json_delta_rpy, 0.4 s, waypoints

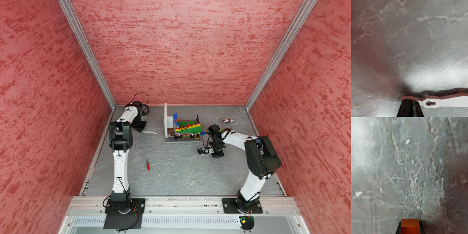R 288 -205 13, 0 0 -100, 99 14 0, 17. L 472 303 20, 1 0 -100, -20 -98 -1, 11. Camera -126 56 892, 64 -1 -77, 0 -100 1

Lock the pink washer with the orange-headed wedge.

{"right": {"position": {"x": 14.5, "y": 8.1, "z": 54.5}, "rotation": {"roll": -3.0, "pitch": -7.8, "yaw": -4.7}, "grip": 0.00}, "left": {"position": {"x": 0.1, "y": 0.6, "z": -0.8}, "rotation": {"roll": -0.2, "pitch": -0.7, "yaw": 0.4}, "grip": 0.00}}
